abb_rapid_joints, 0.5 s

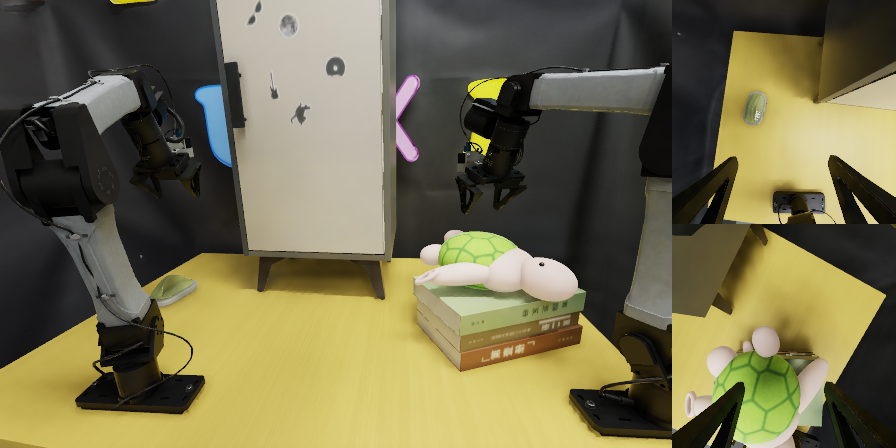R joints 27 91 99 -77 2 5, 311 -247 253, 34 14 -93, 37 -93 0, 84. L joints 13 77 99 -83 5 12, 276 451 314, 49 2 -87, 0 -100 -2, 92. Camera -411 -2 414, 96 12 -26, 11 -99 -5
T_ROB_R: MoveAbsJ [27.0,91.1,99.4,-77.1,1.9,5.3], vmax, fine, tool0;
T_ROB_R: g_MoveTo 83.7;
T_ROB_L: MoveAbsJ [13.4,76.8,98.5,-83.1,5.3,12.3], vmax, fine, tool0;
T_ROB_L: g_MoveTo 92.2;

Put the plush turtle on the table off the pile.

T_ROB_R: MoveAbsJ [30.5,95.4,104.1,-76.6,2.6,6.5], vmax, fine, tool0;
T_ROB_R: g_MoveTo 82.9;
